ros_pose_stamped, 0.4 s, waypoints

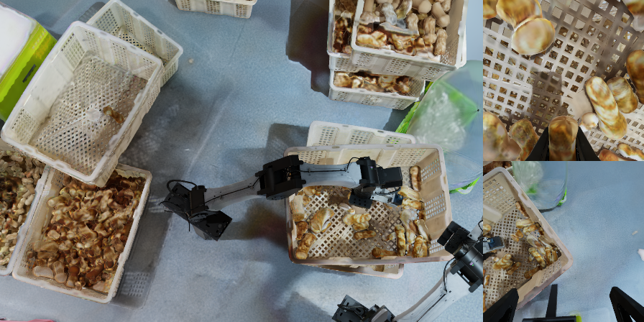R 279 -362 679, 46 -2 -89, -3 -100 1, 95. L 316 -93 388, 2 -15 -99, -96 -27 2, 25. Camera -241 -17 2209, 24 16 -96, 56 -83 0
right_pose: {position: {x: 0.2786, y: -0.3619, z: 0.6794}, orientation: {x: 0.971, y: -0.014, z: 0.237, w: 0.007}}
right_gripper: {position: 0.0945}
left_pose: {position: {x: 0.3164, y: -0.0933, z: 0.3883}, orientation: {x: 0.794, y: -0.604, z: 0.053, w: 0.054}}
left_gripper: {position: 0.0251}

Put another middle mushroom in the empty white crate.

right_pose: {position: {x: 0.2786, y: -0.3618, z: 0.6794}, orientation: {x: 0.971, y: -0.014, z: 0.237, w: 0.007}}
right_gripper: {position: 0.0946}
left_pose: {position: {x: 0.3067, y: 0.0291, z: 0.5247}, orientation: {x: 0.897, y: -0.430, z: 0.090, w: 0.042}}
left_gripper: {position: 0.0226}
